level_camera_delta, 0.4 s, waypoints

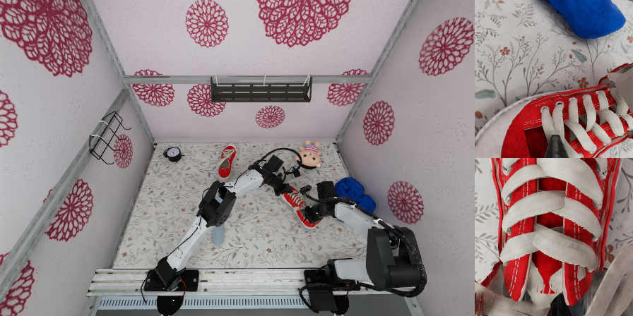R 322 857 383, -18 94 29, 89 3 45, 7. L 258 830 486, 77 64 -8, 7 -21 -98, 0. Camera 890, 0 77 64, 100 0 0

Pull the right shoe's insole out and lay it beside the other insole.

R502460497482507489493 L498511499498500503500
